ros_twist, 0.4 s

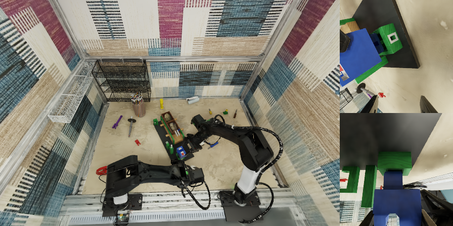R 242 -34 95, -29 66 -69, -91 -41 -1, 52. L 162 29 79, 64 12 -76, -77 10 -63, 51. Camera -111 61 889, 62 -2 -78, -3 -100 0

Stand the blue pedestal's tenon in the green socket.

right_twist: {linear: {x: 0.001, y: -0.003, z: -0.017}, angular: {x: 0.00, y: 0.00, z: 0.00}}
right_gripper: {position: 0.012}
left_twist: {linear: {x: 0.000, y: 0.000, z: 0.000}, angular: {x: 0.00, y: 0.00, z: 0.00}}
left_gripper: {position: 0.050}
